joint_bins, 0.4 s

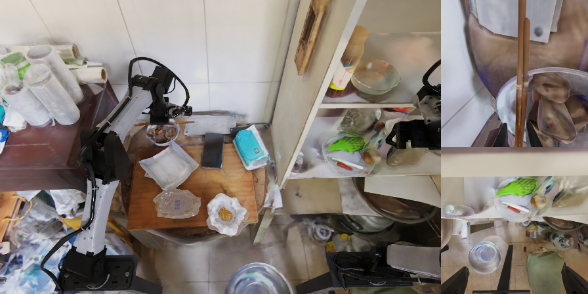R joints -15 76 93 -82 -5 -11, 271 -452 292, 44 -1 -90, -3 -100 -1, 92. L joints -18 146 141 -71 -8 71, 530 255 82, 29 6 -96, -96 -4 -29, 16. Camera -103 29 842, 55 1 -84, -1 -100 -2

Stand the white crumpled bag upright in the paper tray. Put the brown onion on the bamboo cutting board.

106 105 82 151 116 107 255 122 113 120 113 134 114 48
